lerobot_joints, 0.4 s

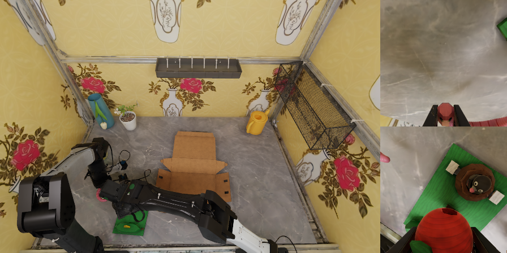R joints 72 137 125 -58 4 45, 176 212 80, 17 30 -94, 47 -86 -19, 57. L joints 5 99 67 -63 -9 58, 276 357 60, -10 14 -98, -80 -60 0, 15. Camera -68 -16 845, 66 -2 -75, -2 -100 1
{"right_j1.pos": 72.2, "right_j2.pos": 136.8, "right_j3.pos": 125.3, "right_j4.pos": -58.4, "right_j5.pos": 4.0, "right_j6.pos": 45.0, "right_grip.pos": 65, "left_j1.pos": 5.1, "left_j2.pos": 98.9, "left_j3.pos": 66.9, "left_j4.pos": -62.9, "left_j5.pos": -8.6, "left_j6.pos": 58.1, "left_grip.pos": 17}

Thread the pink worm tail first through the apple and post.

{"right_j1.pos": 71.9, "right_j2.pos": 136.8, "right_j3.pos": 124.7, "right_j4.pos": -58.0, "right_j5.pos": 2.5, "right_j6.pos": 44.0, "right_grip.pos": 45, "left_j1.pos": 5.1, "left_j2.pos": 98.9, "left_j3.pos": 66.9, "left_j4.pos": -62.9, "left_j5.pos": -8.6, "left_j6.pos": 58.1, "left_grip.pos": 0}
